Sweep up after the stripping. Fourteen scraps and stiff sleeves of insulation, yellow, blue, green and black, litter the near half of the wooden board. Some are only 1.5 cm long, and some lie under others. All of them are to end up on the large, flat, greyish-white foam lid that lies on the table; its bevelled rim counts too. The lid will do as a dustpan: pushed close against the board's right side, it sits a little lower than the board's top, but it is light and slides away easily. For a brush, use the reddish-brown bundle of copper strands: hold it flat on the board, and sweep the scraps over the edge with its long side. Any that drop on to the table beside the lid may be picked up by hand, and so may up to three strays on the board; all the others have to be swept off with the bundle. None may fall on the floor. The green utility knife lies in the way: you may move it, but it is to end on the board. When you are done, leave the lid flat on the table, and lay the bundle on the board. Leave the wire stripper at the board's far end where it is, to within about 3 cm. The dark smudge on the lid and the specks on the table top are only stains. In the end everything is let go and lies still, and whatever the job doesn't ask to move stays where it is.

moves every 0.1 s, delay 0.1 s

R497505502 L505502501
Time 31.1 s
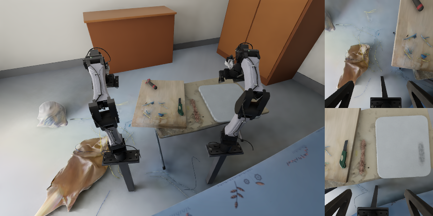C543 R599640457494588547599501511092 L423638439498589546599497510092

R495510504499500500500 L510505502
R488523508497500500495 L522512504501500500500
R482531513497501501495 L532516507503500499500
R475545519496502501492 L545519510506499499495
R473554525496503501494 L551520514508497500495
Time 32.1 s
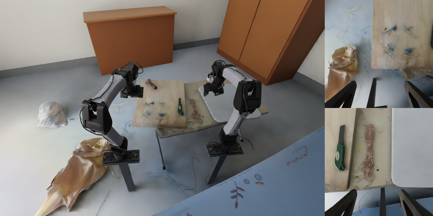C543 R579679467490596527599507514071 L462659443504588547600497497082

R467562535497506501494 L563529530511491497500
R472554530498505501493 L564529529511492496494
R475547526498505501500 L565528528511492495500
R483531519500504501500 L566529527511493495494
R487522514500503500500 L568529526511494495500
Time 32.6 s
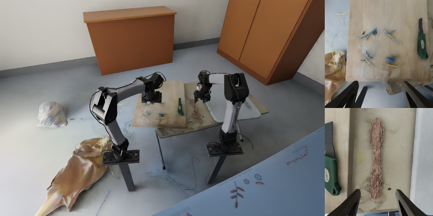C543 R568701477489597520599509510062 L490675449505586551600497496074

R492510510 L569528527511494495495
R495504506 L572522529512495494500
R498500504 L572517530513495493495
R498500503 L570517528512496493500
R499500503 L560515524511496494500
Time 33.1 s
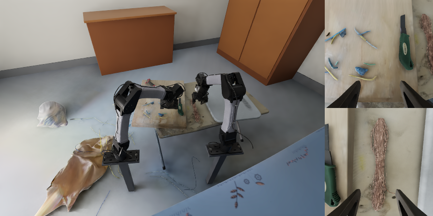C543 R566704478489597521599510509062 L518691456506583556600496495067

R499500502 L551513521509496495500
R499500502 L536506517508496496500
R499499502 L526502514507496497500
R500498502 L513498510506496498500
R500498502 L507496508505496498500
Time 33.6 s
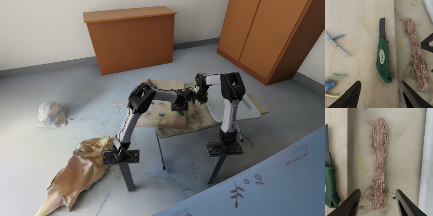C543 R566704479489597522599509508062 L532696460509579560600493495067

L504496507504497499500
L504497506504497499500
R501501498 L504497506503497499500
R501501498 L504497506503497499500
R500501498 L503498505503498499500
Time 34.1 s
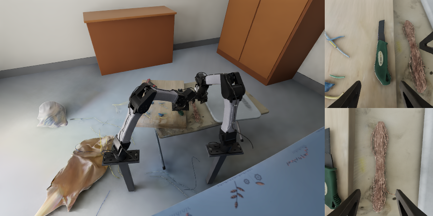C543 R566704480490597522599509508062 L533696461508578562600492497067

R501501498 L501499502
R501501498
R500501498
L499502500
L499502500
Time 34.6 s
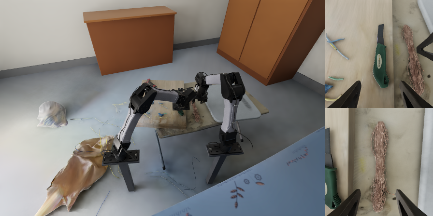C543 R566704480490597522599509508062 L534695462508577564600491498067

L499502500
L499502499
L499502500
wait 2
R500505501 L500506501
R499509503 L501510503
R498520505500501500500 L503519507
R498525508 L504523510
R497521508 L504519509
R498520507 L502514510
R498518505 L502508511
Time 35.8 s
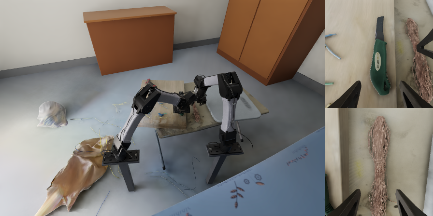C543 R565711481490597520599508508062 L535704463507578563600493498067

R499519504 L501508511
R499518502 L501509509
R499515502 L501508507
R499513503 L501507507
R499513502 L500506507
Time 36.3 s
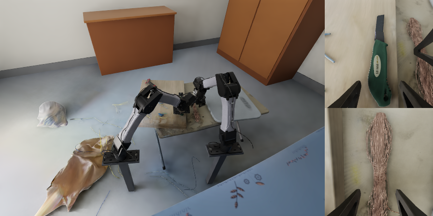C543 R565715482490597521599509508062 L536707465507577564600492498067

R500514501 L500506507
R500513500 L500506506
R500511499 L500505505
R500508499 L500503504
R501507499 L500502504
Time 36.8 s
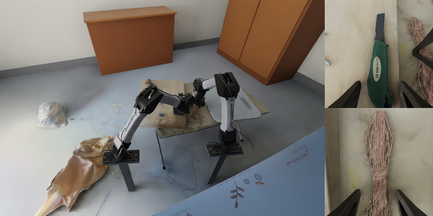C543 R565718483490597521599509508062 L536709466507577564600492499067

R501506499 L500501503
R501506498 L500501503
R501506498 L500501503
R501506498 L500501503
R501505498 L500500502
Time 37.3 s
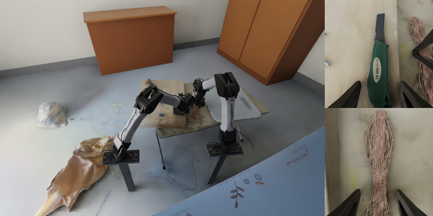C543 R565719483490597521599509508062 L535710467507577564600492498067

R500503500
L503499500
L503499500
L502498500
L501498500
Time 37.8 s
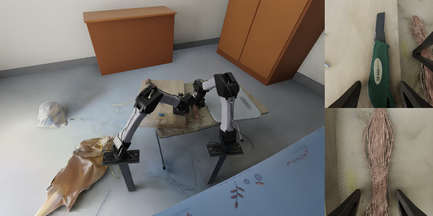C543 R565720483490597522599509507062 L535710467508577563600492497067

hold
hold
R500500499499501500460 L500499500500500500460
R500500499499501500460 L501499500500500500460
R500500499499500500460 L500499500500500500460
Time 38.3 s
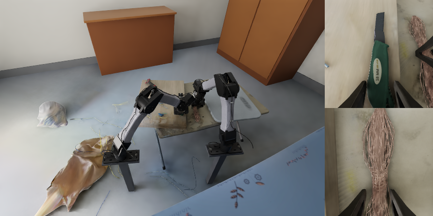C543 R565720483490597522599509507032 L535710467508577563600492497041

R500500499500500500468 L500499500500500500460
R500500499499500500469 L500499500500500500460
R500500499499500500468 L500499501500500500460
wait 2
R500493499 L498493501
R500486500 L496486501
R499469501 L490473504
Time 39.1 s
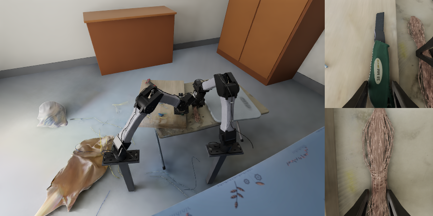C543 R565720483490597522599509507032 L536709467509577563600491497041

R499452501 L484460507
R494445501 L473455521
R489440503505500502490 L466450534
R483446503507500502490 L462457549502503499490
R479454503507500502490 L460467555502506499490
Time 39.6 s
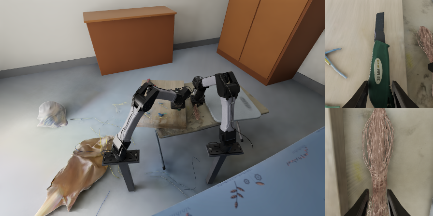C543 R563711480491598517599508507032 L526701479507578562600492499041

R473463501506502502490 L467477558501513500490
R469467500506503502490 L475484560501519500490
R455470498507506502490 L484490563501523499490
R444472496507509502490 L487502561499526501490
R440480495507510502490 L487513554498525502490
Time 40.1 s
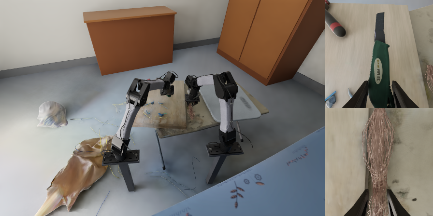C543 R548707475492598517600507506032 L510694508516575564599490486041

R443489496506510503490 L488516546497523502490
R461503498504510502490 L489520535496517501490
R474509503504509501490 L491523528496513501490
R485507510505507502490 L495527516495509500490
R490504515507505503490 L497530510495507500490
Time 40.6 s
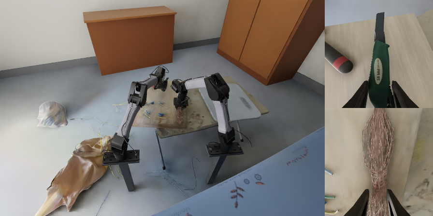C543 R532712469495598517600505500032 L502700528524575561596493472041

R493501514506503503490 L500529502495506500490
R495501511505502502490 L502524500497505499490
R496500508504501502490 L504516498498504499490
R497499507503500502490 L505510498499503498490
R497499507503500502490 L505508498499502498490
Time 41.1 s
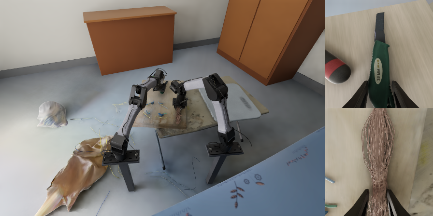C543 R531713471494598520600507497032 L500708529525578558595493469041

R497499507503500502490 L505508498
R497499507503500501490 L505508498
R497499506503500502490 L505508499
R497499507503500501490 L505508498
R497499506503500501490 L504507499
R498499505 L503505500
R499499504 L503502501
R500499503 L502500501
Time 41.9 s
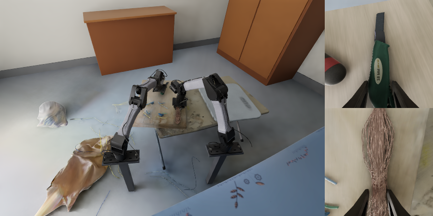C543 R530713472493597521600508498032 L501710529527578556594491468041

R500499502
R500499502
hold
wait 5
R501499501501500500522 L500499499500500500522
R501499501501500500522 L500499499500500500522
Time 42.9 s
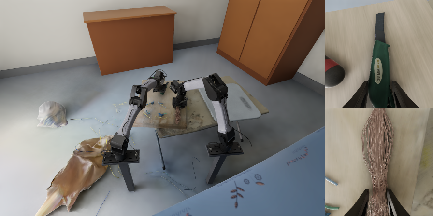C543 R530713473493597522600508497034 L501710529527578557594491467042

R501499500500500500520 L500499499500500501520
R502501494 L500496500
R503502491496500499500 L500495501
R503502491496500499500 L499495501
R503502491496500499500 L499495501
R503502492496500500500 L500495501
R502496493497500500500 L499491499
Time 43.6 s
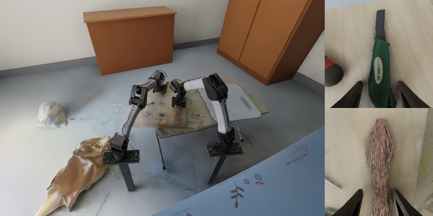C543 R529712475493596525600508497053 L501711529527578557594491467061

R501491493 L497488497
R504478495 L495479490
R506465497 L494468484
R519453505 L498454476
R529443514503500504500 L503443473
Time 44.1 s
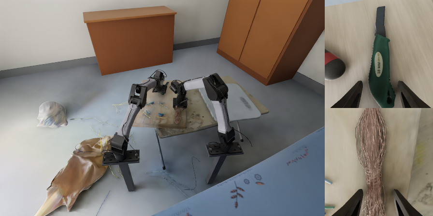C543 R532710471496598520600505497054 L500707525526579555594491468061

R550446524504500504500 L512446465
R565454529504499503500 L521455458
R573468528505498501496 L523468454
R576477525506496500500 L522474457501497499500
R577487520507495499492 L517479461502494500500
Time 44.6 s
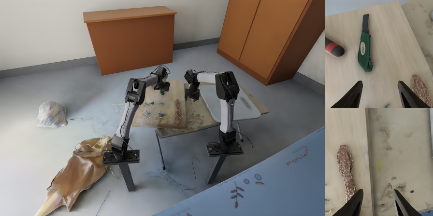C543 R560697482497597524599505491050 L508692508528580553593491464061

R579492521509495498494 L513481464503492500500
R578493525512495498491 L510486466503491500500
R578491531516495498494 L509489466503490500500
R578489534518495498491 L507491467503489501500
R579488536519495497494 L506492467503489501500
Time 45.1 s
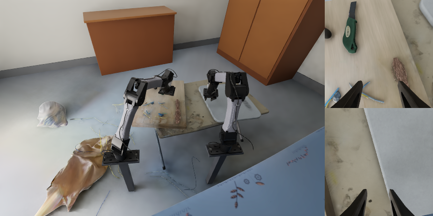C543 R596701486502596527599501488037 L515691491524582553595493468061

R579488537519495496491 L506492467503489501500
R580491537518495495494 L505492467503488501500
R581496538517495495491 L505493467503488501500
R583496541517495495494 L504494466503488501500
R585491545519495494491 L503496464502488502500
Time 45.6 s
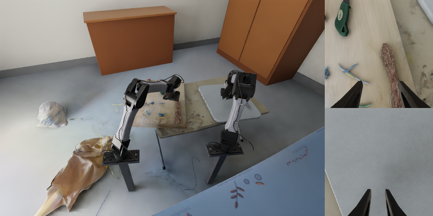C543 R630704493507593537599498486023 L522691476518582554597495475061

R586487547520495493494 L501497464502488502500
R587487546520495492491 L499498463501488503500
R588488543519495492494 L496500461500487504500
R589489541518496492494 L495501460499487505500
R589489539518496492500 L493502459499487506500
